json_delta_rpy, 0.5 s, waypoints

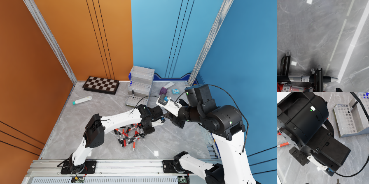R 156 -185 394, 48 49 -73, 85 -48 24, 28. L 197 -124 101, 3 -16 -99, -95 -30 2, 28. Camera -126 -55 878, 65 0 -76, 0 -100 0

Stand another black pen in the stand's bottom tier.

{"right": {"position": {"x": -0.1, "y": -0.3, "z": -0.1}, "rotation": {"roll": 0.0, "pitch": 0.1, "yaw": -0.1}}, "left": {"position": {"x": -2.5, "y": 16.7, "z": -10.0}, "rotation": {"roll": 4.3, "pitch": 0.5, "yaw": 1.1}, "grip": 0.30}}
